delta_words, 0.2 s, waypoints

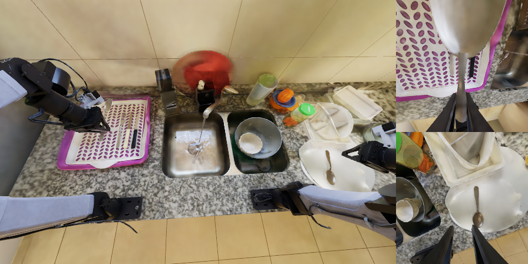R 558 421 108, 6 95 32, 90 9 -43, 34. L -339 428 205, 18 98 3, 98 -18 12, 17. Camera 562, 3 91 42, 100 -3 0

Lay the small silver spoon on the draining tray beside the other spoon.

R right 37 down 42 near 23 tipnear 5 ccw 3 tipright 3 open 1 L left 56 down 33 away 2 tipnear 2 cw 1 tipleft 10 close 17
